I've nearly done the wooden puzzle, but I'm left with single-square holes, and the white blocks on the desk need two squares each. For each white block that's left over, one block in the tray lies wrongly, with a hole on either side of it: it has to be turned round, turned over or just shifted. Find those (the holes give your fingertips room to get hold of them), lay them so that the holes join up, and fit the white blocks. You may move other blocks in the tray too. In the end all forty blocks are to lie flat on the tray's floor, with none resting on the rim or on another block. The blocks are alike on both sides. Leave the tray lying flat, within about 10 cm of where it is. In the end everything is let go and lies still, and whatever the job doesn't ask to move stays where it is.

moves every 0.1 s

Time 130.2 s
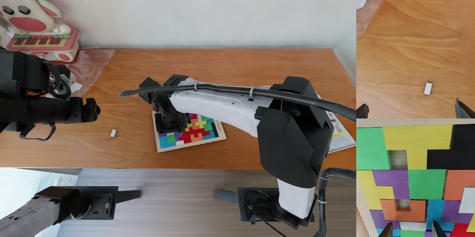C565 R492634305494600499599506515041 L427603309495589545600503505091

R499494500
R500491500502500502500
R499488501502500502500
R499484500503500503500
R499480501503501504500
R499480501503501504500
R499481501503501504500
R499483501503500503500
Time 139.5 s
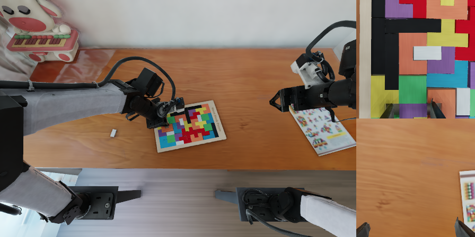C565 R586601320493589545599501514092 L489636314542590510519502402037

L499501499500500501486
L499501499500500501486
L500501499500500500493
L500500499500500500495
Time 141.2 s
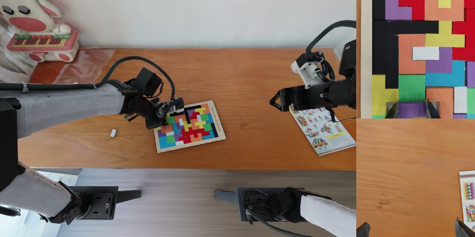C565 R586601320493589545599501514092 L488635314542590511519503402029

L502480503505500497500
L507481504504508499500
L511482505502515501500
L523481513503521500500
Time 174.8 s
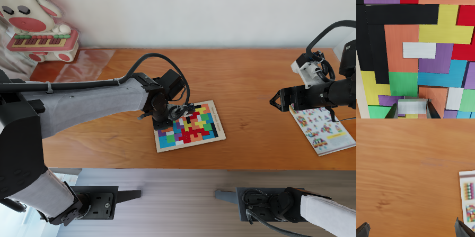C565 R586601320493589545599501514092 L488635311511599512518509402029

L498502497
L497502497
L497502497
L497502497
L497502497
L497502497
L498502497
L498502497
L498502497
L498502497
L498502497
L498502498
L498502498
L498500498
L498499498
L499497499500500500500
L499494500
L500494500
L500495500
L500494501
L500494500
L502494502
L502494502
L502494502
L502494502
L502494502
L502495502
L502495502
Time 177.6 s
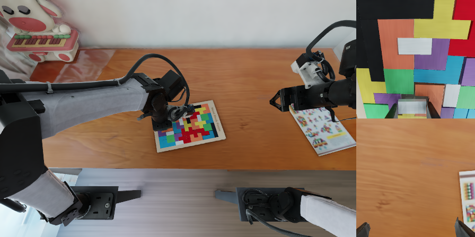C565 R586601320493589545599501514092 L487635310510599510518508402029

L501495502
L501496502
L501498502
hold
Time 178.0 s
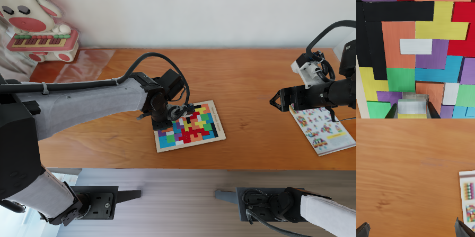C565 R586601320493589545599501514092 L487634311510599511518509402029

hold
L500501502
L499502502
L499504501499500500500
L498506501
L498506501
L498506501
L498506501
L498506501
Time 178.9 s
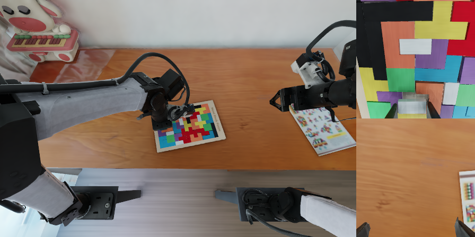C565 R586601320493589545599501514092 L487634311510599511517509402029

L499505500
L499506499
L498506499
L498505499
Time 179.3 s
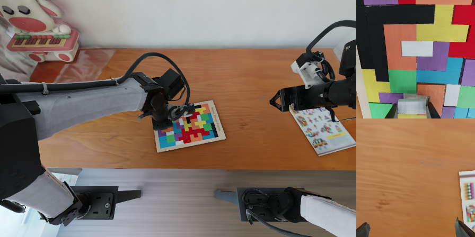C565 R586601320493589545599501514092 L488634311511599512517510402029

L497506498
L498505498
L498505498
L498503499
L499501499
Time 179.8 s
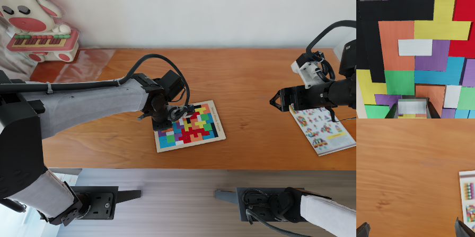C565 R586601320493589545599501514092 L487636311510599511517509402029

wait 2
L502500499
L503500497
L505500496
L507500495
L505500496
L505500496
L505500497
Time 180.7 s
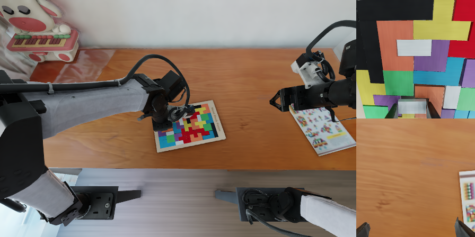C565 R586601320493589545599501514092 L487636310510599510517509402029

L505500497
L505499497
L504499497
L502499499
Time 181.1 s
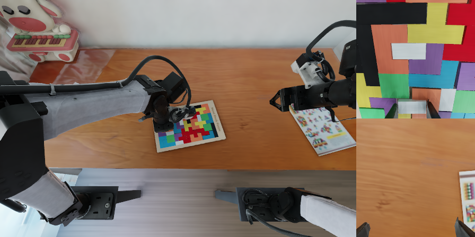C565 R586601320493589545599501514092 L488636309510599510517508402029

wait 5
L501499501
L502499501
L502500500
L503500500
L503500501
L502500500
L502500501
L502500500
L502500501
L502500501
hold
L502499501
L502499501
L502499501
hold
hold
hold
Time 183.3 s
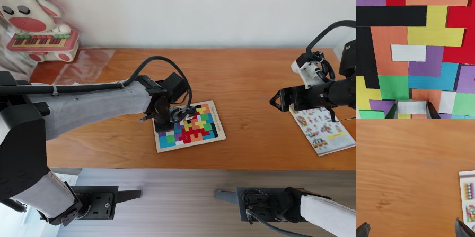C565 R586601320493589545599501514092 L489636310510599511517509402029

hold
hold
L499499501
L499499501
L499499501
L499499501
L499499501
L499499501
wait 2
L499499500499501500514
L500499500499501500512
L500499500499501500507
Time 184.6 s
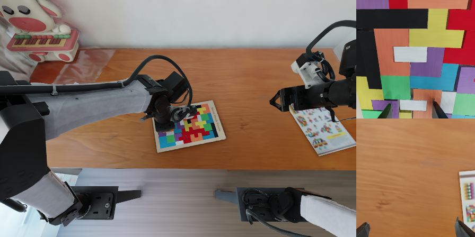C565 R586601320493589545599501514092 L490636310510599511517509402040

hold
L499501498
hold
L499498500500500500500
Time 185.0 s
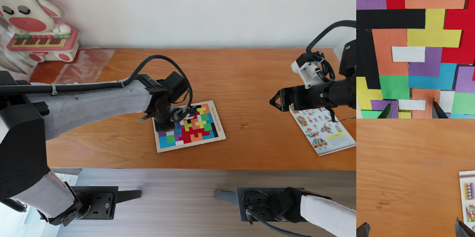C565 R586601320493589545599501514092 L489636309510599510516508402040

L500496500501500499500
L500493501502500498500
L501489501503500497500
L501485501503500497500
L501482502504499496500
L501482502504499496500
